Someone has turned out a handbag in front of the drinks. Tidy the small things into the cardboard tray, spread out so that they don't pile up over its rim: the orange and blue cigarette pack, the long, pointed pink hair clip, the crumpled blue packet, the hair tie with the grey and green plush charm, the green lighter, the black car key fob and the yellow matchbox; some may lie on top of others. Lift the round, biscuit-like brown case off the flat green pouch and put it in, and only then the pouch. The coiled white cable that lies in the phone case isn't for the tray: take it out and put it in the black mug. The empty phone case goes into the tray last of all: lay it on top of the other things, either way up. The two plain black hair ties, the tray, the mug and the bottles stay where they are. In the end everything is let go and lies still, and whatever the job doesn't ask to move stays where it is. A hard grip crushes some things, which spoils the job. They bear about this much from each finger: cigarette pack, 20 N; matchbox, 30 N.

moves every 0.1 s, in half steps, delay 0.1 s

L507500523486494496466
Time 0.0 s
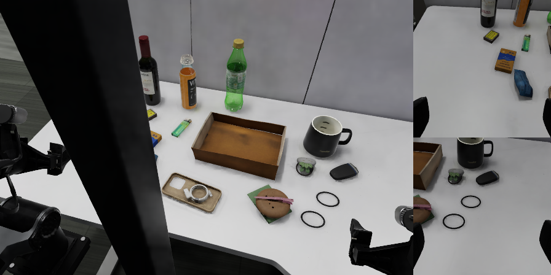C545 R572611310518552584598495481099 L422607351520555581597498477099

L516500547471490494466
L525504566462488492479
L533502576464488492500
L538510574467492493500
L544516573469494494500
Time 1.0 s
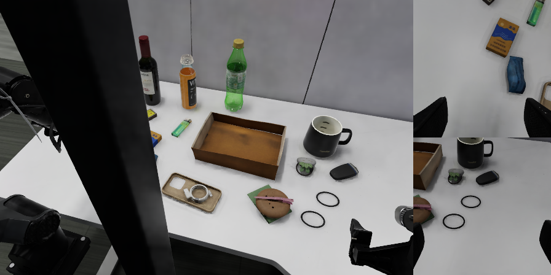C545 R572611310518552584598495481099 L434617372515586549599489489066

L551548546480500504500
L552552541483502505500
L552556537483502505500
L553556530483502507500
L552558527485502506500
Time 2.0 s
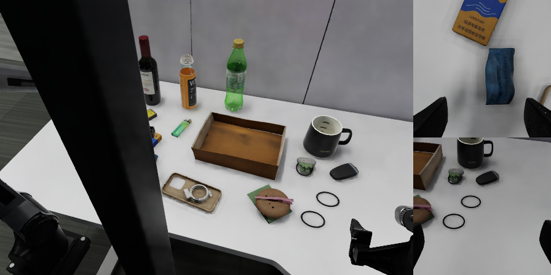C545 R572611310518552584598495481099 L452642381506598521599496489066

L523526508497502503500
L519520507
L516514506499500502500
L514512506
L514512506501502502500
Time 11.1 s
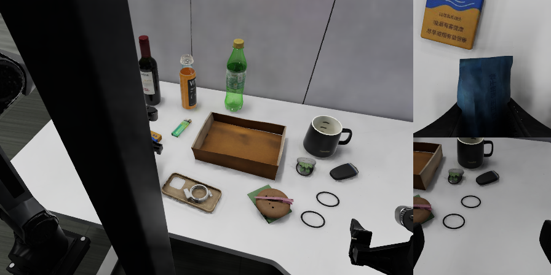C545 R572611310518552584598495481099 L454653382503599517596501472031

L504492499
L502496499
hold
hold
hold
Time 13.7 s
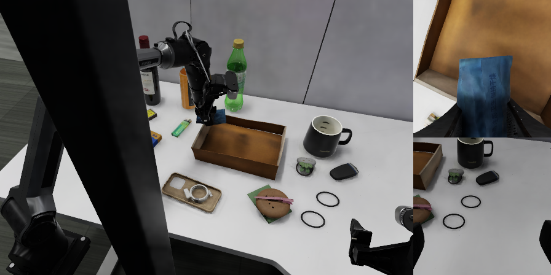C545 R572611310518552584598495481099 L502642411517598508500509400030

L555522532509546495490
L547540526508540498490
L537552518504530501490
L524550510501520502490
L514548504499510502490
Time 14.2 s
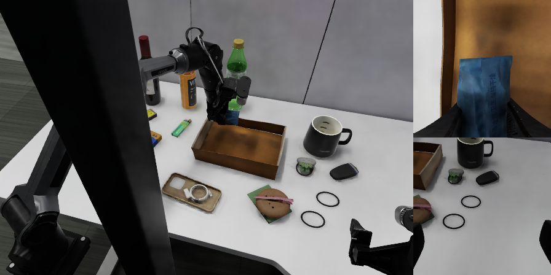C545 R572611310518552584598495481099 L512648417522597508473515405030

L505542503
L502538501498502501490
L503534503498500501490
L501534502
L500532500497498503490
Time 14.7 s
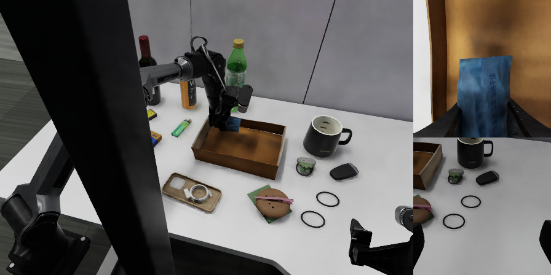C545 R572611310518552584598495481099 L513654417521598507469513406030

L501528502497498503490
L501526504
L501526502497500503490
L500520500497500503527
L498514501497500503527
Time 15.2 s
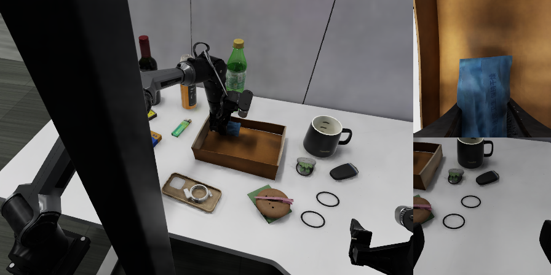C545 R572611310518552584598495481099 L513658418520598505469511406034

L498510499499500502518
L498508499
L498508499
L496508499
L496508499
L498508499
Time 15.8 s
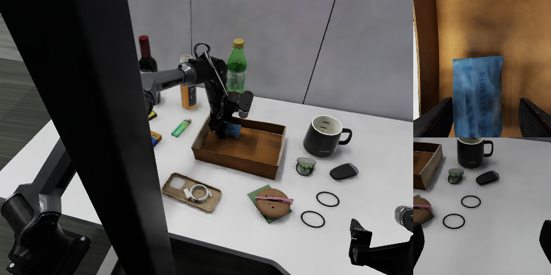C545 R572611310518552584598495481099 L514659418519598505469511406056

L498506501
L496504501
hold
hold
hold
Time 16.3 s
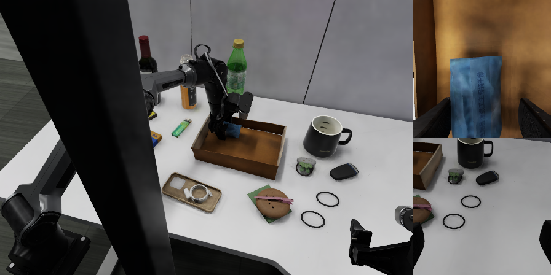C545 R572611310518552584598495481099 L514660417519598505469510406056

L498460501503498495500
L496420499508496491500
L472408496504482493500
L448414492500466494500
L430446489494454500517
L422472491488450503517
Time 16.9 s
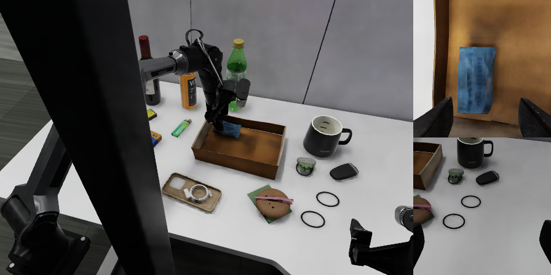C545 R572611310518552584598495481099 L509647415521598507477512403060

L424488495490448503509
L424492495490446503500
L424494495494446500500
L424494497498444499500
L424494497499444496500
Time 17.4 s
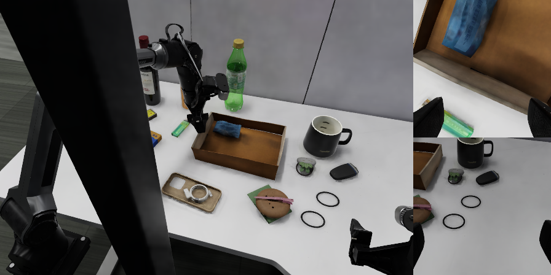C545 R572611310518552584598495481099 L493645412514599505511503401073

L424496497501444496500
L424498495501446496500
L424500495501446496500
L424502495503444495500
L422504498503444495500
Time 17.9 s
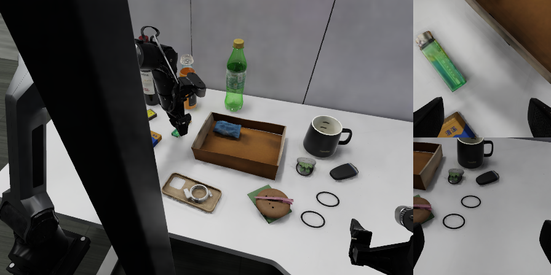C545 R572611310518552584598495481099 L477646409512599508546501411073

L424508497503446495500
L429510498503450495500
L448506501503462495500
L457506502503468497500
L463504502505472496500
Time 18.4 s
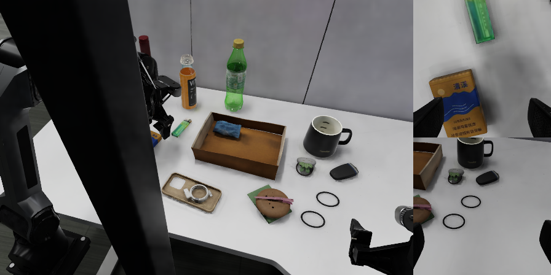C545 R572611310518552584598495481099 L463648406510599510572500430073

L465504502505474496500
L470504503505478496500
L476502505503482497500
L481500506503484497500
L483500505503486497500
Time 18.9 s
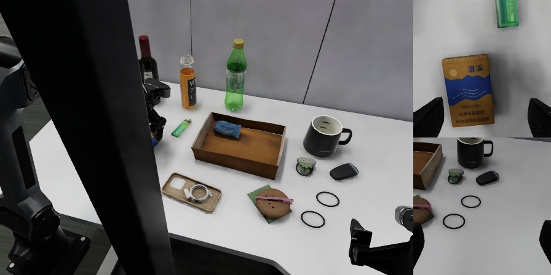C545 R572611310518552584598495481099 L457650405509599512581500441073

L482500503505486496500
L480502504505486496500
L485500504503488497500
L492498507504490499500
L495496506504494499500
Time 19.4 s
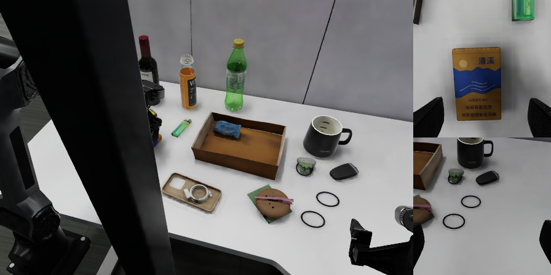C545 R572611310518552584598495481099 L454651405509599512585499447073

L497496505504496499500
L497496505
L498494507
L499496504
L499498504
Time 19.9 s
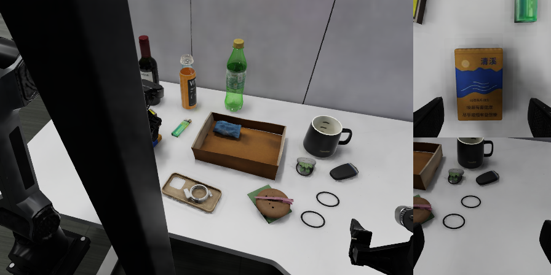C545 R572611310518552584598495481099 L454651405509599513585500448073

hold
hold
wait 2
L497524503500498500500
L493548506498496501500
L495562510
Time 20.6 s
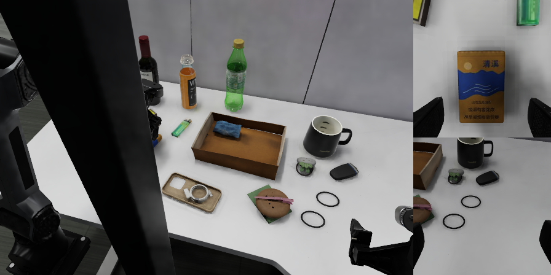C545 R572611310518552584598495481099 L453651406509598515586500449073

L496568509
L500556506
L502544506
L503528503
L502518501
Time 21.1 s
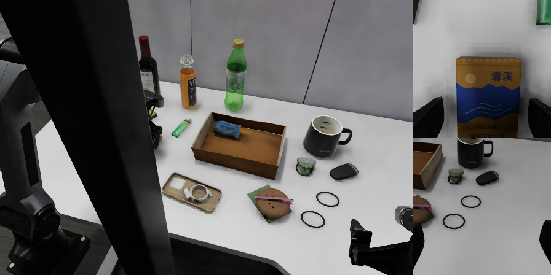C545 R572611310518552584598495481099 L453662408508599515587500450073

L502512499500500500495
L501510498500500500495
L501510498498500501494
L501508496498500501494
L499506498498500501494
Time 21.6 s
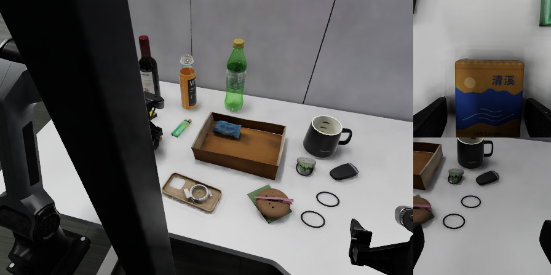C545 R572611310518552584598495481099 L453663408509598515587500450066

L499504498500500500494
L500502500500500500494
L502502499500500500494
L500500500500500500494
L500500500500500500494
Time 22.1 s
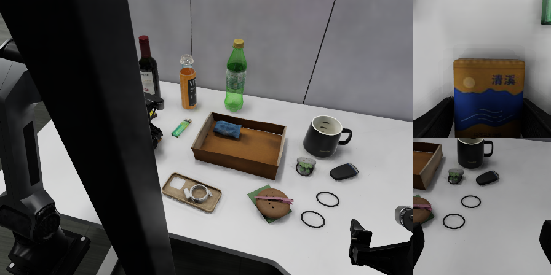C545 R572611310518552584598495481099 L453664408508599515587500450055

L500500500500500500494
L500500500500500500495
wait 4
L502480501
L502462501502500499500
L502436501
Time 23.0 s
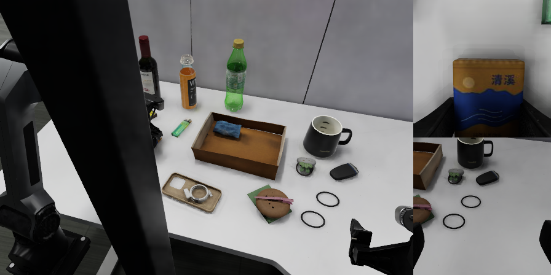C545 R572611310518552584598495481099 L453663408508599515587500451050

L504414505
L504432505
L503458503
L503480503
L503486503
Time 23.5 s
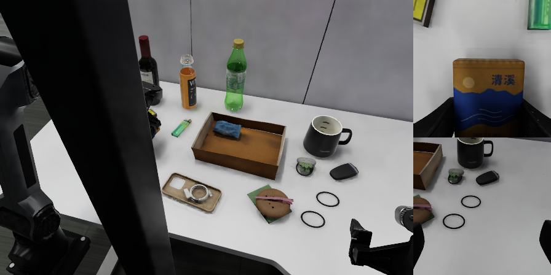C545 R572611310518552584598495481099 L453654408508599515587500451050

L504486505
L503488503
L503492503
L502496501
hold
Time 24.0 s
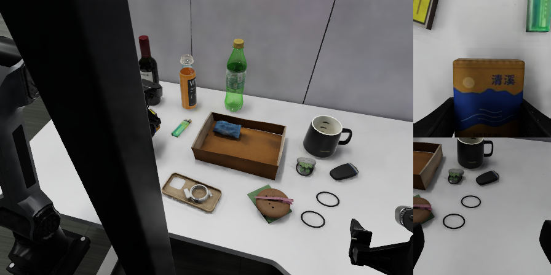C545 R572611310518552584598495481099 L453652408508598515587500451050

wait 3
L524486495
L549472490500496500500
L569466486500494500500
L577466484500492500500
L577472484500492500500
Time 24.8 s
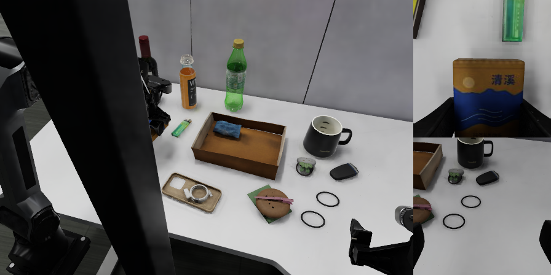C545 R572611310518552584598495481099 L461648407508598516588500452050

L577476484498492501500
L578486481498490501500
L578494481496490501500
L580500481496490501500
L578504481496492501500
